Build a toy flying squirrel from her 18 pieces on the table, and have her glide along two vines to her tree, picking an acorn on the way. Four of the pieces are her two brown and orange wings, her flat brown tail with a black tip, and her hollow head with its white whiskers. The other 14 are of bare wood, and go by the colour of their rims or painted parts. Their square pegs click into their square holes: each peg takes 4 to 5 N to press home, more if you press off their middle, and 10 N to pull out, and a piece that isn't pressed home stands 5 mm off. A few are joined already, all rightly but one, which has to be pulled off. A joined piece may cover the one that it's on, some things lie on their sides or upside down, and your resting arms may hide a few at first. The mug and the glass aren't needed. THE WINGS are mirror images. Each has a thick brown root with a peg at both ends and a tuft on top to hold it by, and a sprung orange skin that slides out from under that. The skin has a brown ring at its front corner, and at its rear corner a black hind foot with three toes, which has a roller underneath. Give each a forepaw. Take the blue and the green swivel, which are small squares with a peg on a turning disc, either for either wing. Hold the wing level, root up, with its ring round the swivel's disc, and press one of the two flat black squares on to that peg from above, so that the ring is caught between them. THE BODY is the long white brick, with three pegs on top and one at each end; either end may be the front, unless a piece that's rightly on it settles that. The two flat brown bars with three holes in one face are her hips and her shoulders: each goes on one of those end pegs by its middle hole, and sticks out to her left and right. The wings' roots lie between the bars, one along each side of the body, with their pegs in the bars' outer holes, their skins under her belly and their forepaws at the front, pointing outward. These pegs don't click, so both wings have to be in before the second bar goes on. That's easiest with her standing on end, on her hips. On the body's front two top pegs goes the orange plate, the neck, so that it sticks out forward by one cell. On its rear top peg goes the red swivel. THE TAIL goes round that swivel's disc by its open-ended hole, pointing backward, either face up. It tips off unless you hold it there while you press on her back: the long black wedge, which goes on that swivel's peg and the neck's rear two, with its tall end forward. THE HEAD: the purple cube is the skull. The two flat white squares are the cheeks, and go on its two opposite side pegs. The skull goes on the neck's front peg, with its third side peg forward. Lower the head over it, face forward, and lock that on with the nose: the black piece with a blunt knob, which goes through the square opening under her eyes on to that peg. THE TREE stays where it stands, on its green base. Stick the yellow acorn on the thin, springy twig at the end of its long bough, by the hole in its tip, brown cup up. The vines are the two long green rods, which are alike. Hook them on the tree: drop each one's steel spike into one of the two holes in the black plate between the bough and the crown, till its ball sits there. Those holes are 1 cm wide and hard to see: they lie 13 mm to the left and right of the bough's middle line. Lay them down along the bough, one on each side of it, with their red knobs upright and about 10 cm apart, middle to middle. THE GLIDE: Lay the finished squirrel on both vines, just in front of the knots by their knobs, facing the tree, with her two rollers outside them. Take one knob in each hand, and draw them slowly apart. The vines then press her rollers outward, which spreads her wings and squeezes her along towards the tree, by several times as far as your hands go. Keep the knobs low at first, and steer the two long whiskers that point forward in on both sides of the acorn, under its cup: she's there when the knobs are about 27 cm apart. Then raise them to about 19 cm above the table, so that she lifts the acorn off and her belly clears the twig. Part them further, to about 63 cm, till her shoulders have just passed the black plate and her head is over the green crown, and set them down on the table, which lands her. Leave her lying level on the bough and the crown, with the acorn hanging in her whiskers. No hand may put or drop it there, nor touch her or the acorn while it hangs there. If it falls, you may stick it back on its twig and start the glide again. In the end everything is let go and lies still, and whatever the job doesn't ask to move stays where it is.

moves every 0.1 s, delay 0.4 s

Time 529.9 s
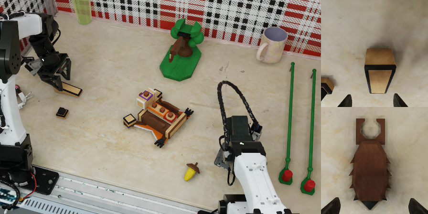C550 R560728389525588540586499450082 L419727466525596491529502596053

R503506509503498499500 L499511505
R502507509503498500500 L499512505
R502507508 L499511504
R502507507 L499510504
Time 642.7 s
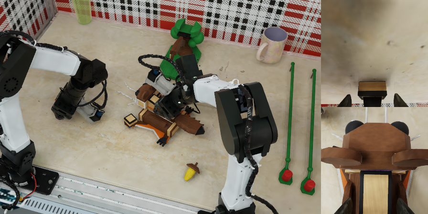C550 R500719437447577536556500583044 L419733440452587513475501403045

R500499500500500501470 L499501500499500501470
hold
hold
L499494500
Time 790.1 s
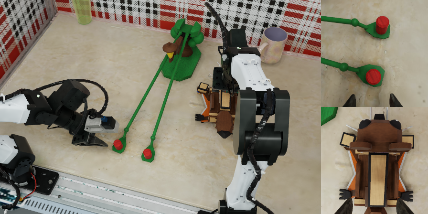C550 R552705444504590544600500491053 L463723407564576509487522403043

R501503496
R501503496
R500503496
R500503496
R500502497
R500502497
R500502498
R500505499
R501508501
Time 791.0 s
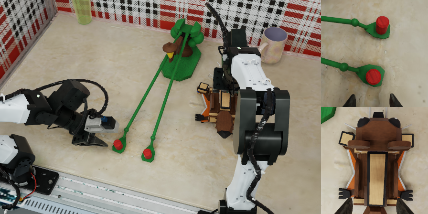C550 R552705443504590543600500491053 L463723407564576509487522403043

R502516505
R503521509
R503518509
R502515511
R501510511503500500500
R500509512503499500500
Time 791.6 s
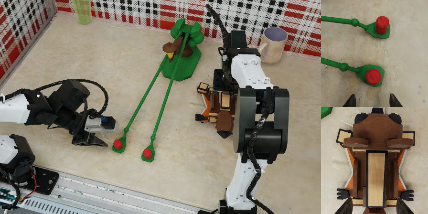C550 R553708443504591541600500490053 L463723407564576509487522403043

R500508509
R500507507
R500507506
R500507507
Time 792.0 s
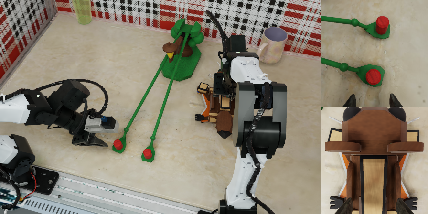C550 R554714445504592540599500490053 L463723407564576509487522403043

R500507506
R499507506
R499506505
R499504505
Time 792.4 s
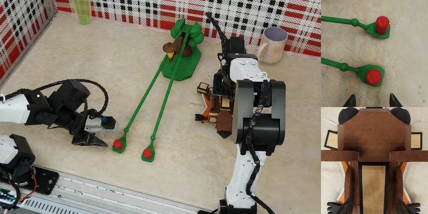C550 R554716447504591540599500489053 L463723407564576509487522403043

R499502504
R499501503
R499500502
R499500502
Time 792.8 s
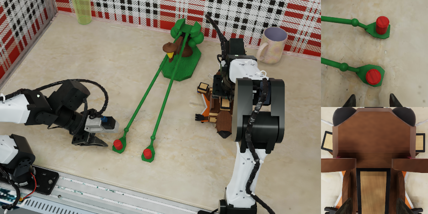C550 R554718448504591541599500489053 L463723407564576509487522403043

R499500502
R499500502
R499500502
hold
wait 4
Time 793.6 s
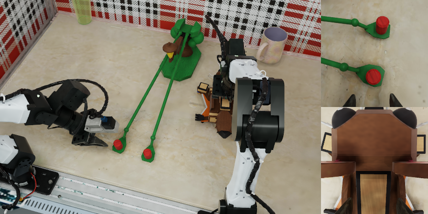C550 R554719448504591541599500489053 L463723407564576509487522403043

hold
R499500500500500500460 L495488508499494500500
R500500500500500500460 L490475516497488501500
R500500500500500500465 L480466532495476502500
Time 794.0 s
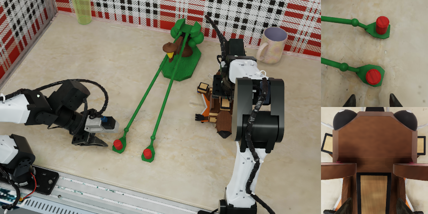C550 R554719448504591542600500490053 L463723407564576509487522403043

R500500500500501500470 L471465542492466502500
R500496501501501500470 L461472547488459505500
R500491502502501500470 L457478547486456506500
R500479504503501500490 L459480543486458506500
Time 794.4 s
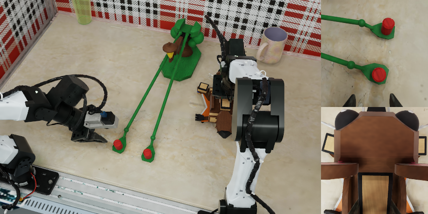C550 R554719448504591542600500490031 L462718410564576512492522403043

R500466507505501500490 L462481540487460506500
R498452507507501499490 L472493523489472505500
R495440507510501499490 L481501510492483504500
R486430501513503499490 L487508499494491504500
